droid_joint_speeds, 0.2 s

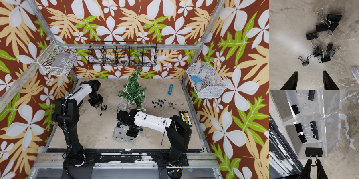R joints 59 99 72 -65 1 -13, 152 -49 84, -2 -3 -100, 95 -30 -1, 10. L joints -7 117 95 -69 2 -47, 380 245 75, -4 -3 -100, 61 -80 0, 40. Camera -116 -51 891, 64 0 -77, 0 -100 0

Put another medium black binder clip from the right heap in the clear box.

[0.06, 0.17, 0.12, 0.03, 0.01, -0.04, 0.96, 0.06, 0.12, 0.11, 0.02, -0.01, -0.01, 0.55]
